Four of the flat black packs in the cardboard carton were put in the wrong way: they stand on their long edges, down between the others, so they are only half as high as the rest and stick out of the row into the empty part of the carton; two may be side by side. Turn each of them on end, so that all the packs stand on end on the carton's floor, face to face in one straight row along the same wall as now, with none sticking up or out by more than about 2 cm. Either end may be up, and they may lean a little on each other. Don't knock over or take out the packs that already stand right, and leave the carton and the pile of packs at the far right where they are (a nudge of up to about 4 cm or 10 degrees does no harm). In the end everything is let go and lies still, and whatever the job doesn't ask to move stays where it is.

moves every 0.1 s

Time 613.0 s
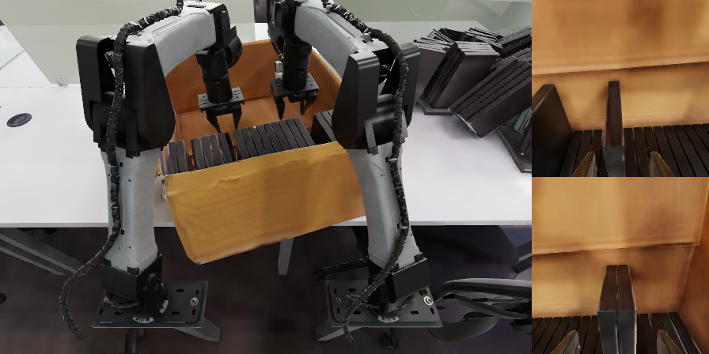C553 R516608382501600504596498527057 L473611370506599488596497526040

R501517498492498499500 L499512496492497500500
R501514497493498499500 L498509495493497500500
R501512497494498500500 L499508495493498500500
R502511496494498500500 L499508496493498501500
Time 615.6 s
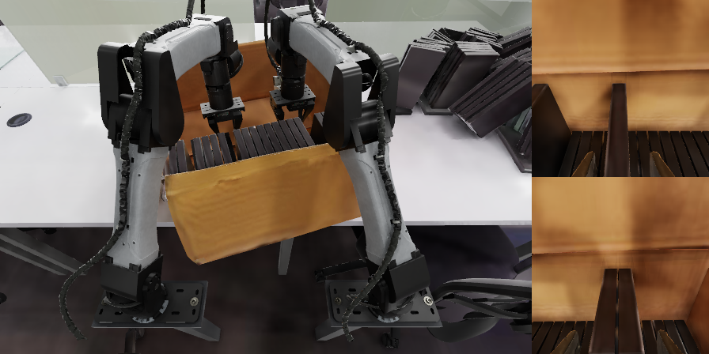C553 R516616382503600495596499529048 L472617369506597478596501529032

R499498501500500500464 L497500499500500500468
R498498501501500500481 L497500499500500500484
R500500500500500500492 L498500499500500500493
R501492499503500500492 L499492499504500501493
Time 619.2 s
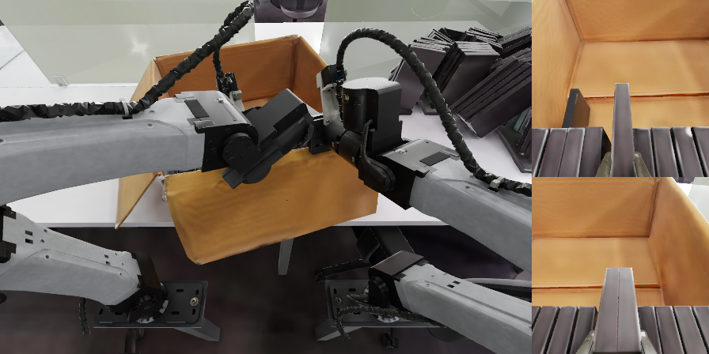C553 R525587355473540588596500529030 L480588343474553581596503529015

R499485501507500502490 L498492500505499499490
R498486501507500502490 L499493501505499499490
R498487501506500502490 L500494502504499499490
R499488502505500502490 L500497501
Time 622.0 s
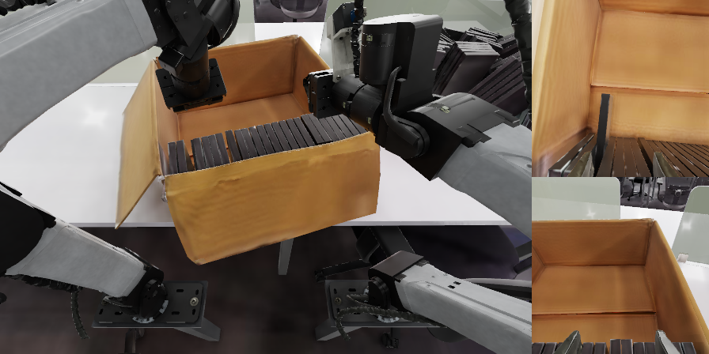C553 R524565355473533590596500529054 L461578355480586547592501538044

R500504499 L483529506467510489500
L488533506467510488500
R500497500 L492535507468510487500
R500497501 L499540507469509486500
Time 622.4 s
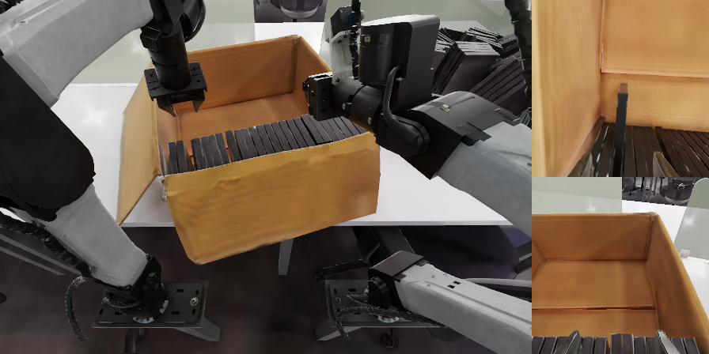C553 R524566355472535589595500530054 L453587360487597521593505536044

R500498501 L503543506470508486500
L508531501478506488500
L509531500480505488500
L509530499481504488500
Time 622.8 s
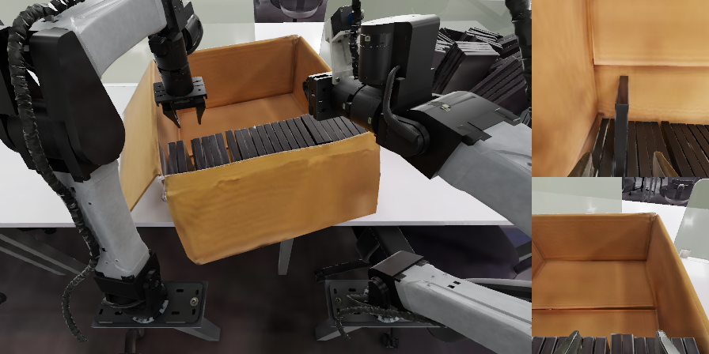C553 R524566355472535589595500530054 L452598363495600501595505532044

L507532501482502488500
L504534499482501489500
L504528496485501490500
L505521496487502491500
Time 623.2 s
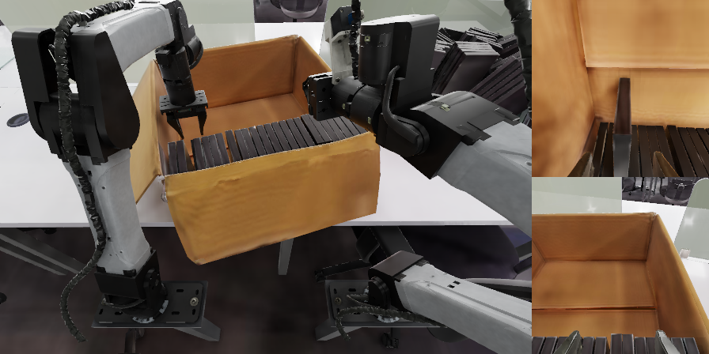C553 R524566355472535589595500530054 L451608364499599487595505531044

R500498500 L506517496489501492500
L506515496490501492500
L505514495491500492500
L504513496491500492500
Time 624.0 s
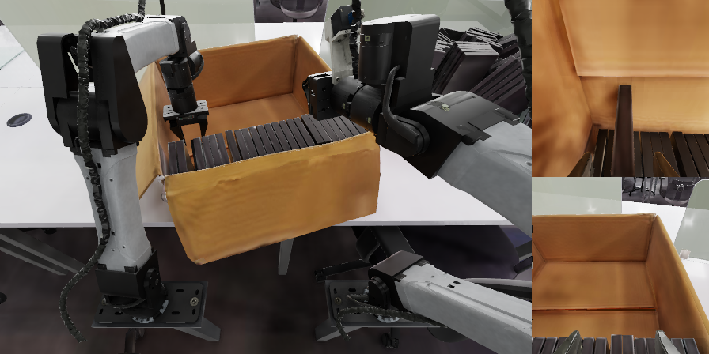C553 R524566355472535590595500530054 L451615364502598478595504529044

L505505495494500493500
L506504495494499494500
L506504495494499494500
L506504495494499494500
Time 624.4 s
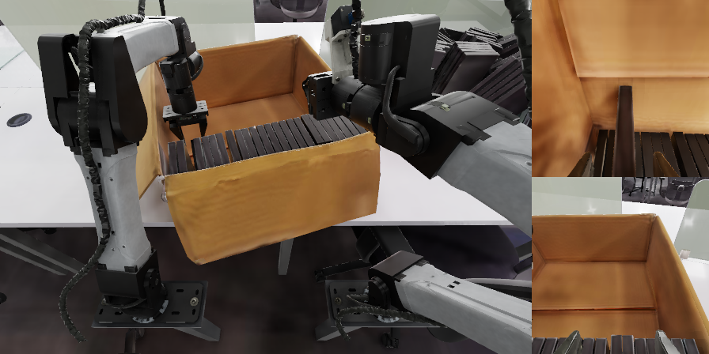C553 R524566355472535590595500530054 L450615364503597478596504529044

L506504495494499494500
L505503496495499495500
L503502496496500496500
L502499498
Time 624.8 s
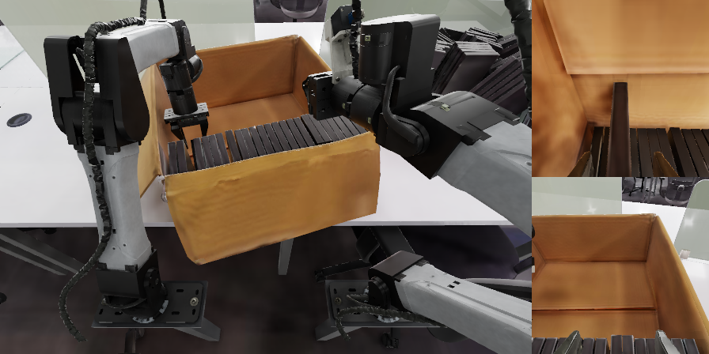C553 R524566355472535590595500530054 L452617363507596474595501530044

L501499499
hold
hold
hold
hold
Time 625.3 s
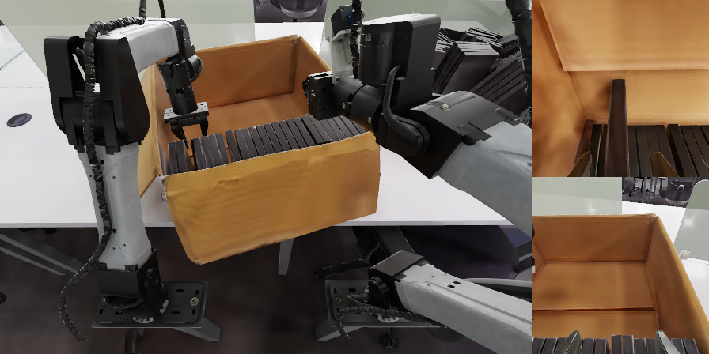C553 R524566355472534590595500530054 L452616363508596473596500530044

L498501500500500501463
L497501499500500501463
L497501499500500501481
L497501500501500501493
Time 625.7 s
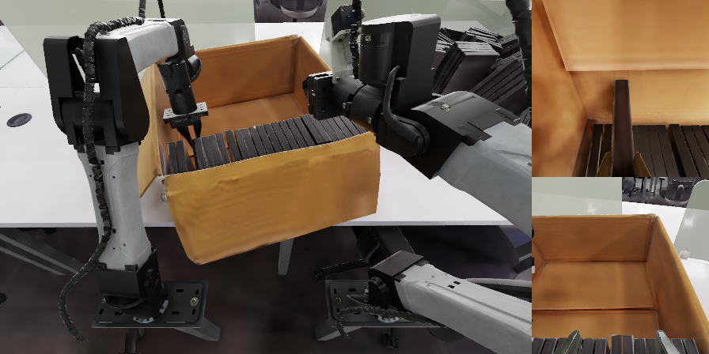C553 R524566355472534590595500530054 L452616363508596473595500530015

L498492500504500502493
L499484501507500503493
L499472501514500504490
L499460501520500506490
L499452500527499508490
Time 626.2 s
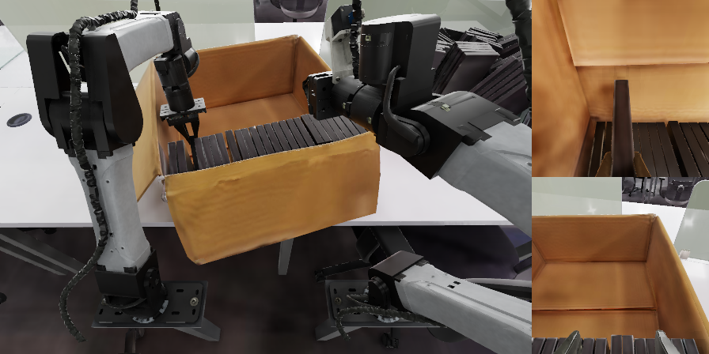C553 R524566355472534590595500530054 L451611362506598482596500529015

L500451500530499509490
L501458498530498509490
L500463500530498510490
L500467499531497510490
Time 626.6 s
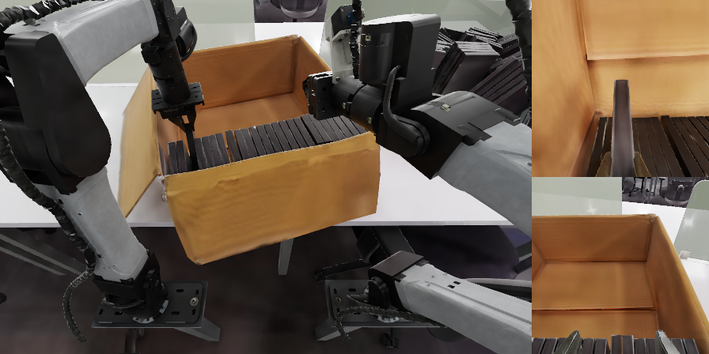C553 R524566355472534590595500530054 L453598359498600508596500528015

L501468497532497510490
L501469493532496509490
L502470491532496508490
L502473487532496508490
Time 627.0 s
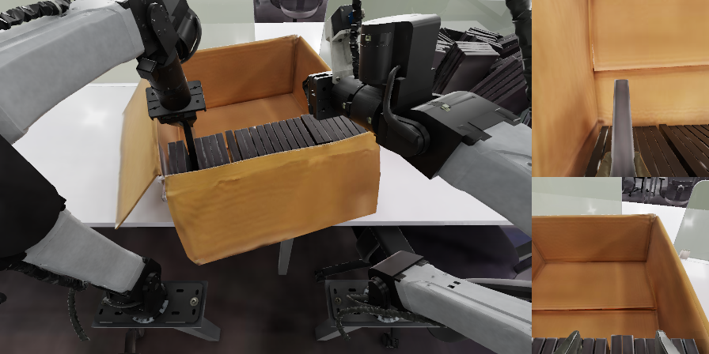C553 R524566355472534590595500530054 L454591354490593535596501526015

L503477483532496508490
L504481480532495508490
L504483479531495507490
L500487487523494504490
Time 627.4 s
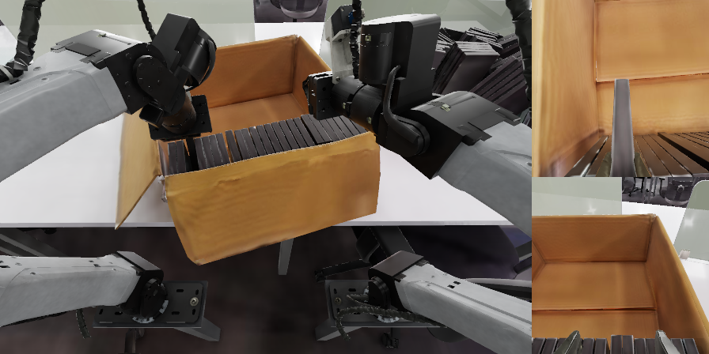C553 R524566355472534590595500530054 L458587346483579559597502525015

L498491488520493503490
L499494489518494502490
L501495487520495502490
L499492488519495501490
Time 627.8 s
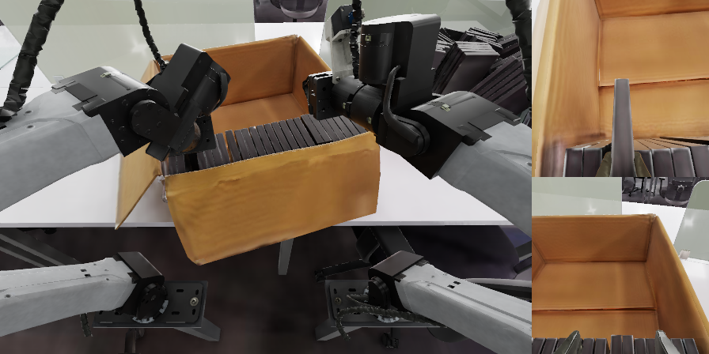C553 R524566355472534590595500530054 L459587341479569569597504525015

L497492494514495499490
L497493496512495499490
L498494496512495499490
L499494495513496499490
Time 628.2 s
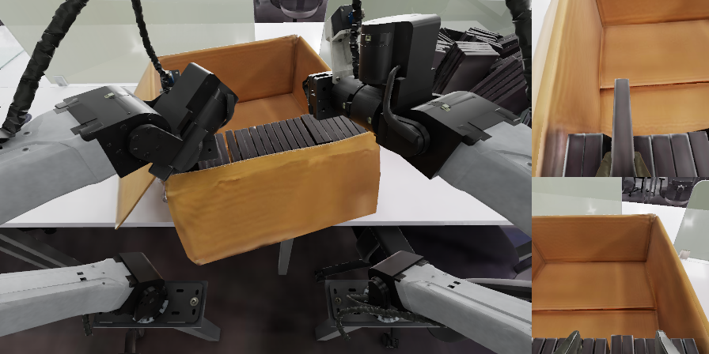C553 R524566355472534590595500530054 L460587338477564573596504526015

L498494494513496499490
L498494494513496498490
L498494496512496498490
L497494498510496498490
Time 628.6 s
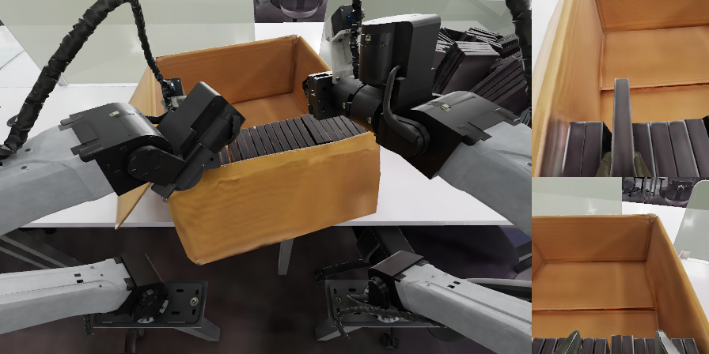C553 R524566355472534590595500530054 L460588336476559577596504527015

L497493501508496497490
L496492502507496497490
L496492502507496497490
L497492502507496497490
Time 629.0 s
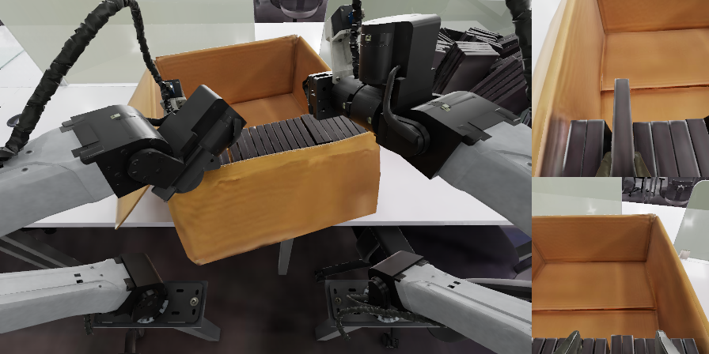C553 R524566355472534590595500530054 L460588336475558578596503528015

L497493502507497498490
L499494502505498498490
L500495502504499499490
L501497502
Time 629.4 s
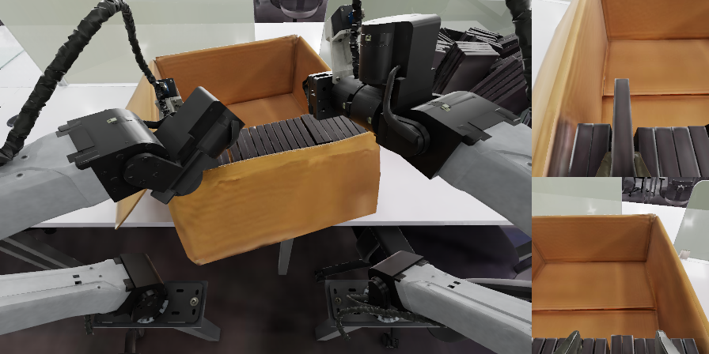C553 R524566355472534590595500530054 L459586336474555580595501530015

L501498501
hold
hold
hold
hold
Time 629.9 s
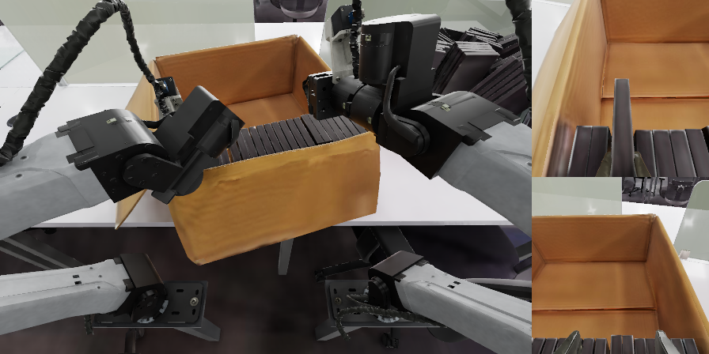C553 R524566355472534590595500530054 L459586336474554580595500531015

L501501499499500500540
L501501498499500500540
L501500497499500500528
L500499497
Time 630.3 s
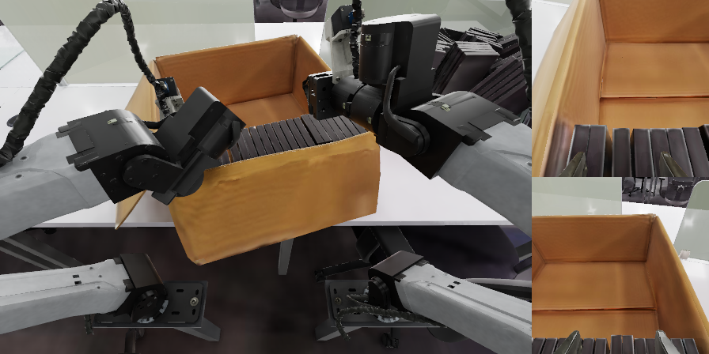C553 R524566355472534590595500530054 L460586336475554581595499530054

L499487499
L498474501
L499453502
L498440501
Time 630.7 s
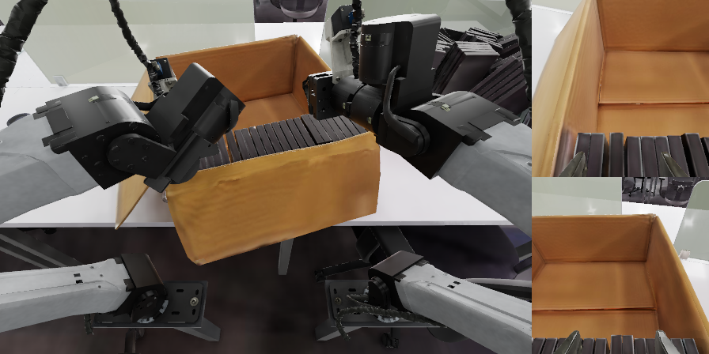C553 R524566355472534590595500530054 L461575337476552582595496530054

L496458498497500503500
L494483496495500505500
L493505495494501507500
L495507497494501505500
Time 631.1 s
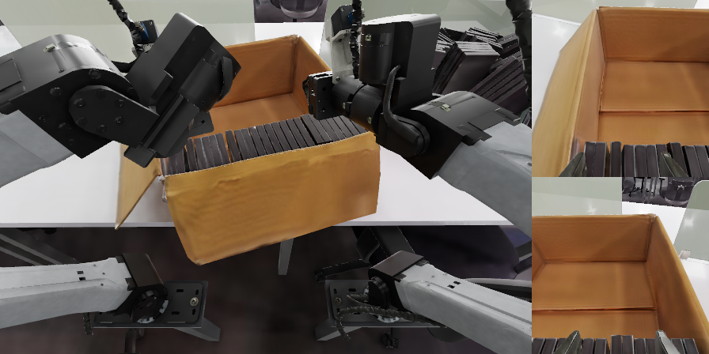C553 R524566355472534590595500530054 L461567336476552582595496530054

L497504498496501504500
L497504498496500503500
L499503499497501502500
hold
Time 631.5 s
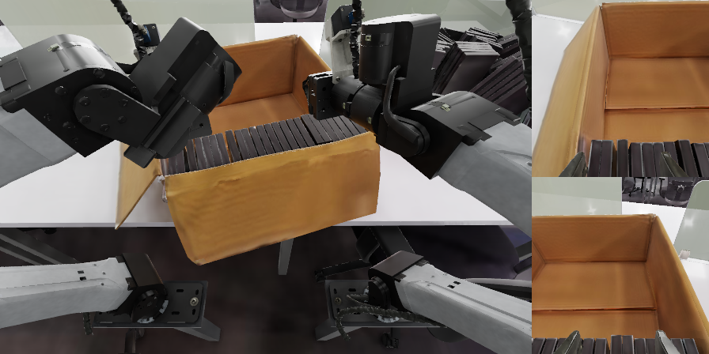C553 R524566355472534590595500530054 L460568336474554580595501530054

hold
L502500500
L502499500
L502499500
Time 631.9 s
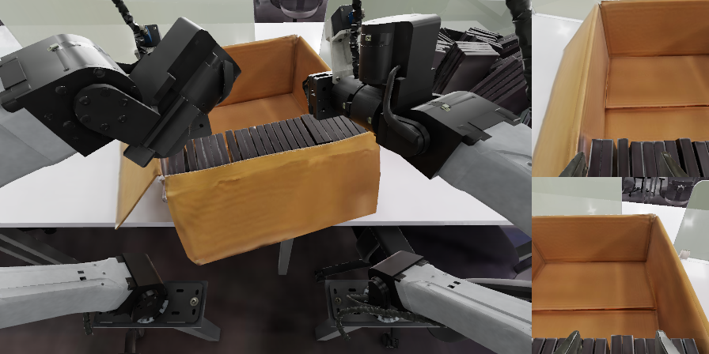C553 R524566355472534590595500530054 L460568336474554580596501530054

L501498500
hold
hold
hold
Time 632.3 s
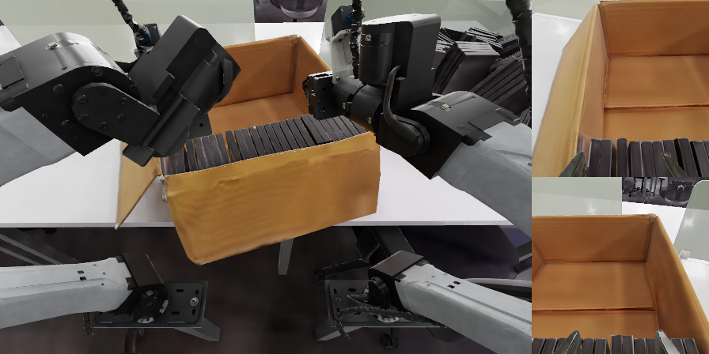C553 R524566355472534590595500530054 L460568336475555580596501529054

hold
hold
hold
hold
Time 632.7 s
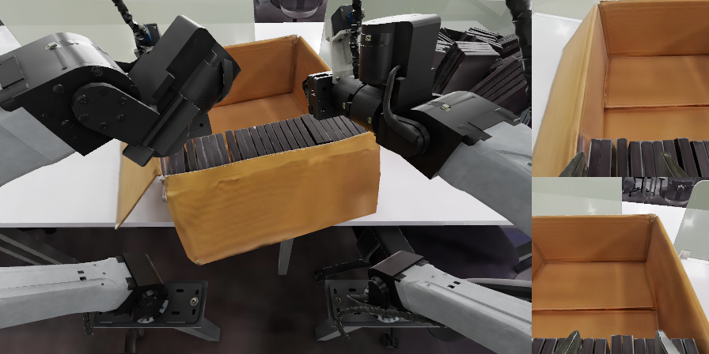C553 R524566355472534590595500530054 L460568336475555580596501529054

hold
hold
hold
hold
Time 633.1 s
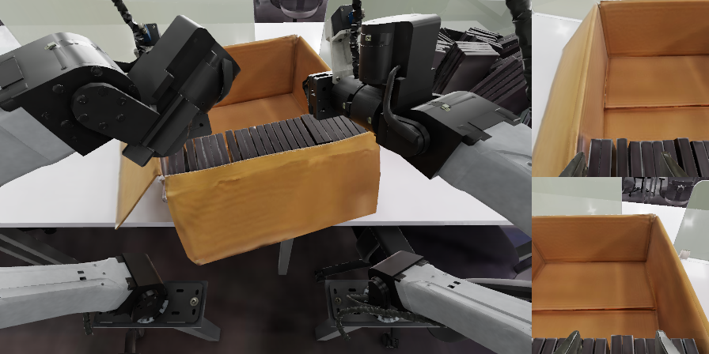C553 R524566355472534590595500530054 L460568336475554580596501529054

done
